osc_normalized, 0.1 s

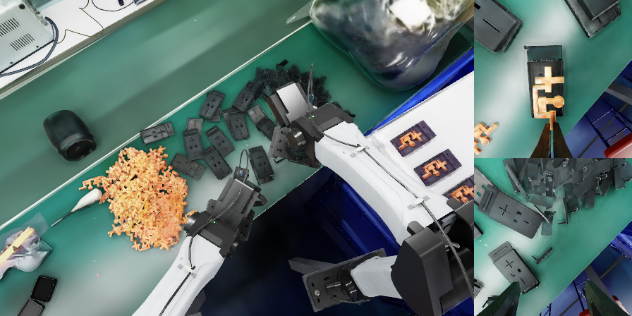R 318 -193 89, 14 -10 -99, -54 -84 1, 67. L 227 -12 45, 21 -17 -96, -56 -83 2, 5. Camera 152 -2 779, 27 -8 -96, -31 -95 0

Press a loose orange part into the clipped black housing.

[0.000, 0.000, 0.000, 0.000, 0.000, 0.000, -0.47, 0.004, -0.003, 0.000, 0.000, -0.004, 0.002, 0.96]
